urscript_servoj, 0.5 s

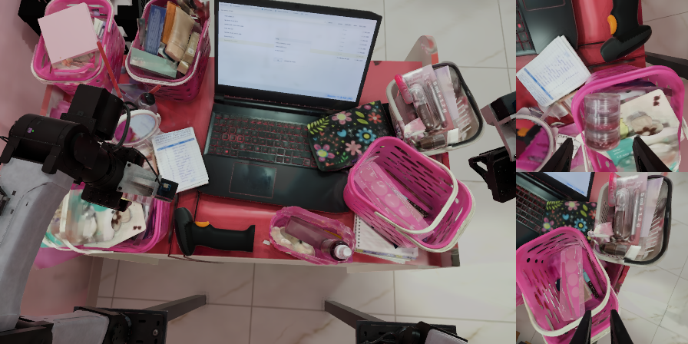R joints -19 87 94 -76 -20 -39, 327 -362 269, 44 21 -87, 41 -91 -1, 19. L joints -10 93 91 -87 3 92, 276 250 204, 1 -5 -100, -97 23 -2, 57. Camera 125 -13 860, 28 4 -96, 4 -100 -3
servoj([-0.3294, 1.5130, 1.6390, -1.3223, -0.3429, -0.6879]) # right
rq_move(204) # right
servoj([-0.1797, 1.6150, 1.5817, -1.5214, 0.0491, 1.6122]) # left
rq_move(101) # left

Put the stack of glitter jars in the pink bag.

rq_move(203) # right
servoj([-0.1849, 1.6175, 1.4707, -1.4246, 0.0490, 1.5982]) # left
rq_move(99) # left
